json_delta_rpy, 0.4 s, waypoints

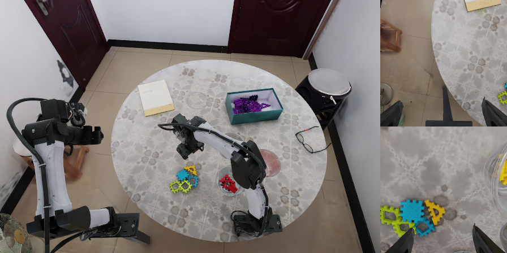R 302 -25 109, 7 8 -99, 65 -76 -2, 68. L 271 356 319, 47 -1 -88, 2 -100 3, 92. Camera -136 -34 980, 56 0 -83, -2 -100 -2

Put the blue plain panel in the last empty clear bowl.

{"right": {"position": {"x": -81.4, "y": 32.9, "z": -42.5}, "rotation": {"roll": -1.5, "pitch": 0.0, "yaw": -5.6}, "grip": 0.76}, "left": {"position": {"x": 0.1, "y": 0.1, "z": 0.3}, "rotation": {"roll": 0.0, "pitch": -0.1, "yaw": 0.0}}}
